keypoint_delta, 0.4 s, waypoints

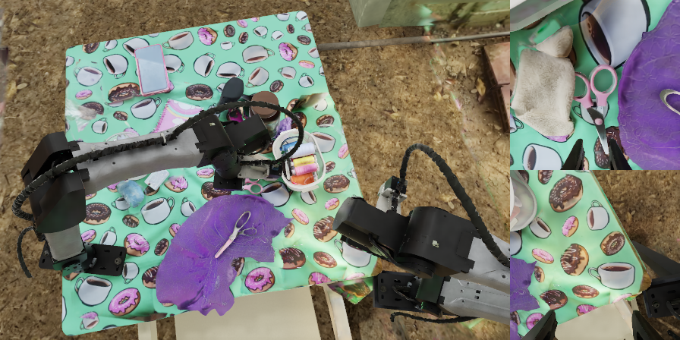R 214 671 97, -1 97 23, 92 10 -38, 67. L -50 755 242, 13 99 1, -8 2 -100, 24. Camera 810, -1 94 33, 100 1 0

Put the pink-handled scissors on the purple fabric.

R499500500498500503506500499 L516499489501497493508500483
